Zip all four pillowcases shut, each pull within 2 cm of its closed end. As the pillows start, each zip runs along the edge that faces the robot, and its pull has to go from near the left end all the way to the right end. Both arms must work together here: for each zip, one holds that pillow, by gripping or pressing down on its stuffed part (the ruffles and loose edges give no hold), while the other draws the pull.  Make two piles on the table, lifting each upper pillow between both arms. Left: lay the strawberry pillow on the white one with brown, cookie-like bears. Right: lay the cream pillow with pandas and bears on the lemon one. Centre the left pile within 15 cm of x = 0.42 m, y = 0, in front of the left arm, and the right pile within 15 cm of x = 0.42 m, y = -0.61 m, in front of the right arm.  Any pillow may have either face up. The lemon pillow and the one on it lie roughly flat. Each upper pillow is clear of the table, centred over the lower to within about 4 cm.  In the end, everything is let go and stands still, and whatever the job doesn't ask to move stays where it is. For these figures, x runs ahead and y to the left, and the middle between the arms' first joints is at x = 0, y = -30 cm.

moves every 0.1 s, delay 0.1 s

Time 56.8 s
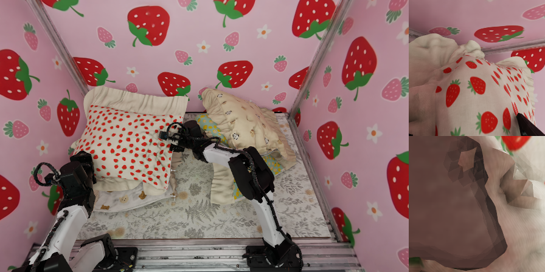C551 R455683397421536549524443579068 L379674361454534582506409541088

R501514494496500496500 L493506494497496502490
R501512496497500497500 L492506494496496502490
R501510498498500498500 L493506495497496501490
R501509498498500498500 L493506495497496501490
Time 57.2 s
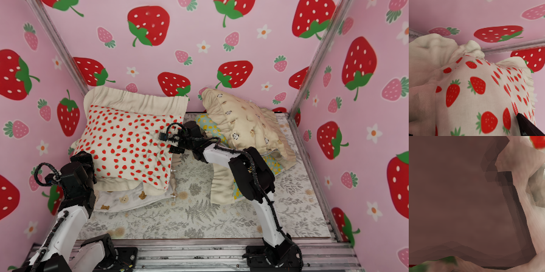C551 R455684395421538547522445581068 L379674361454533582506409540088

R501509499 L494506495497497501490
R501509499 L494506495497497501490
R501508499 L495506496497497501490
R501508499 L496506496497497501490
R501508499 L496506496497497501490
R508512495 L496505496497497501490
R515516490 L496505496497498501490
R525509485 L496505496497498501490
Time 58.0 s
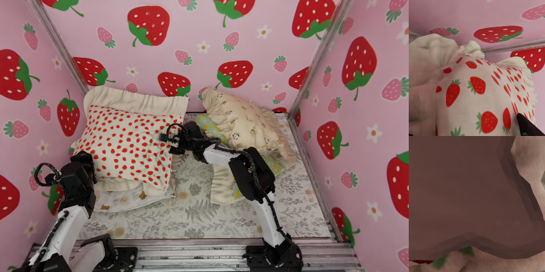C551 R457687393421540546520447582068 L379674361453533582506409540088

R531494485 L496504496497498501490
R533481483502500501493 L496504496497498501490
R530466482505499504493 L496503497498498501490
R524458489507499506495 L496503497498498501490
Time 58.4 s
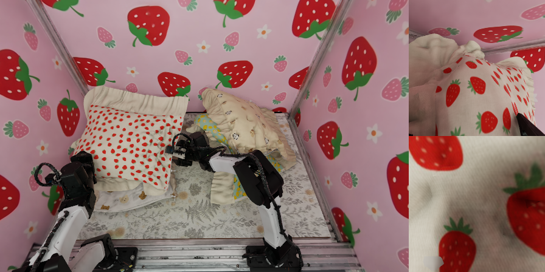C551 R465694382423549541515451586064 L379674361453533582506409540088

R523462487506499506486 L496503497498498501490
R522472483504498504486 L496503497498498501490
R523479478502497503493 L496503497498498501490
R521481475502497503486 L496502497498498501490
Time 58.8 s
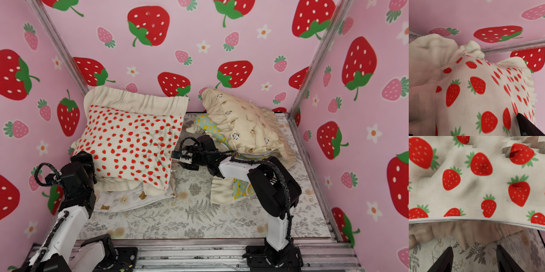C551 R473689371422550538511452587049 L379674361453533582506409540088

R518481476502497504487 L496502497498498501490
R515482478503497504493 L496502497498498501490
R508482490504498504500 L496502497498498501490
R501486495504500505493 L496502497498498501490
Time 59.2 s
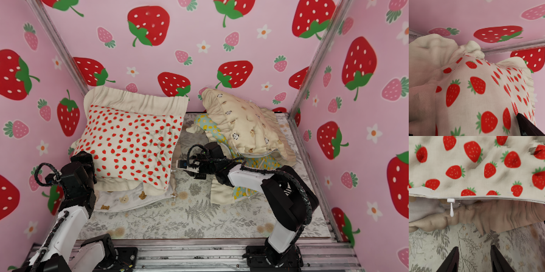C551 R479690361422552534507454588036 L379674361453533582506409540088

R495489496504500505494 L496502497498498501490
R493491495504501505500 L496502497498498501490
R492485500506502507500 L496502497498498501490
R493480506507504508500 L496502497498498501490
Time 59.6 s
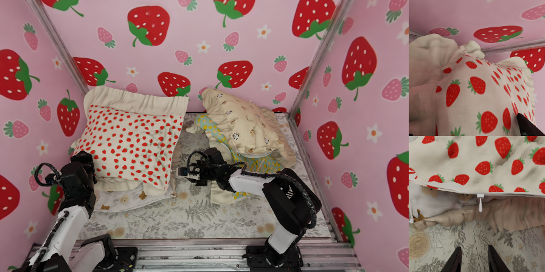C551 R479694354422555529502456590030 L379674361453533582506409540088

R494478509507504508500 L496502497498498501490
R494477510507504508500 L496502497498498501490
R493478510507504508500 L496502497498498501490
R493479509506504508500 L496502497498498501490
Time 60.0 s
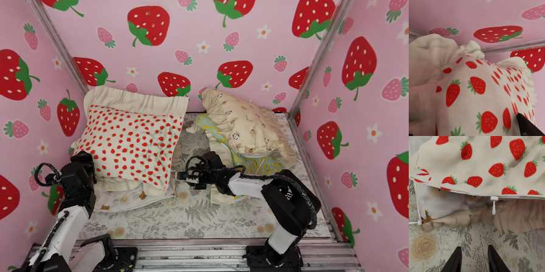C551 R478695352422555529502455589030 L379674361453533582506409540088

R494478510506505508500 L496502497498498501490
R495477512506505508500 L496502497498498501490
R496476514506505508500 L496502497498498501490
R496475516506504508500 L496502497498498501490
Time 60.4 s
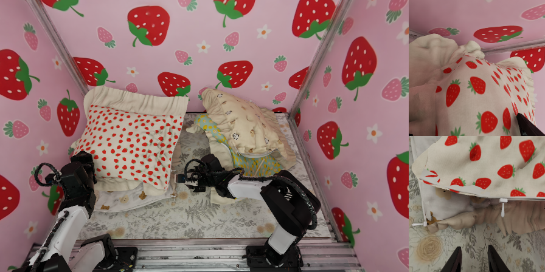C551 R477696350422555530502455589030 L379674361453533582506409540088

R496474516506504508500 L496502497498498501490
R496475515506504508500 L496502497498498501490
R496476514505504508500 L496502497498498501490
R497481512504503506500 L496502497498498501490
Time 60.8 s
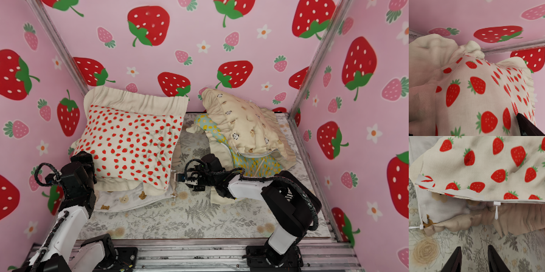C551 R476693352421551532505453588030 L379674361453533582506409540088

R498488508503502504500 L496502497498498501490
R499493506 L496502497498498501490
R500495505 L496502497498498501490
R500497504 L496502497498498501490
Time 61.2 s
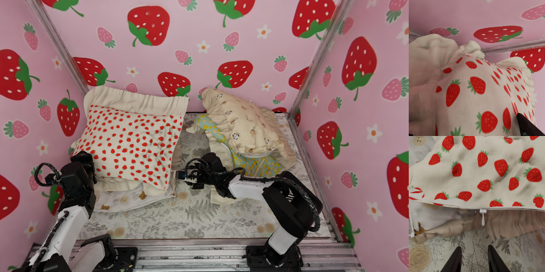C551 R476691353419548534508451587030 L379674361453533582506409540088

R500499502 L496502497498498501490
L496502497498498501490
R500502499 L496502497498498501490
R500502499 L496502497498498501490
